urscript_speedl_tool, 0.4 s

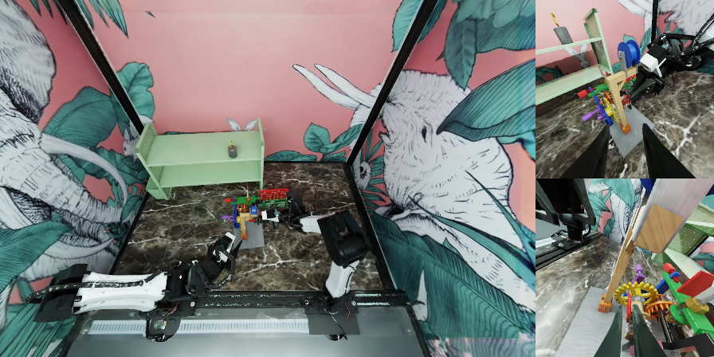R -31 766 396, -98 18 -9, -14 -33 93, 11. L -105 706 282, 45 23 86, 86 14 -49, 41. Camera 891, 2 77 63, 100 -2 0

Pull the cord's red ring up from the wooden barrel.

speedl(in_tool([0.001, 0.001, -0.001, 0.00, 0.00, 0.00]), a=5) # right
rq_move(226) # right
speedl(in_tool([-0.001, 0.000, 0.000, 0.00, -0.01, 0.01]), a=5) # left
rq_move(146) # left
